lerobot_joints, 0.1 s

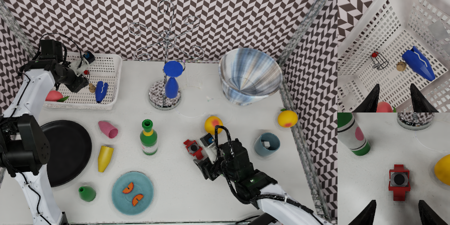R joints 27 62 22 -4 -8 -7, 252 -150 68, 57 44 -69, 61 -79 0, 68. L joints 4 125 111 -44 12 49, 550 313 116, 51 -17 -84, -67 -69 -27, 51. Camera -12 4 851, 49 -4 -87, -2 -100 3
{"right_j1.pos": 27.1, "right_j2.pos": 61.6, "right_j3.pos": 22.1, "right_j4.pos": -3.9, "right_j5.pos": -7.8, "right_j6.pos": -7.5, "right_grip.pos": 72, "left_j1.pos": 4.2, "left_j2.pos": 125.3, "left_j3.pos": 110.8, "left_j4.pos": -43.9, "left_j5.pos": 12.3, "left_j6.pos": 48.9, "left_grip.pos": 54}

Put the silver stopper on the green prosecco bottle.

{"right_j1.pos": 27.0, "right_j2.pos": 61.5, "right_j3.pos": 22.4, "right_j4.pos": -3.9, "right_j5.pos": -7.8, "right_j6.pos": -7.6, "right_grip.pos": 71, "left_j1.pos": 4.2, "left_j2.pos": 124.0, "left_j3.pos": 111.0, "left_j4.pos": -44.1, "left_j5.pos": 12.5, "left_j6.pos": 48.9, "left_grip.pos": 55}
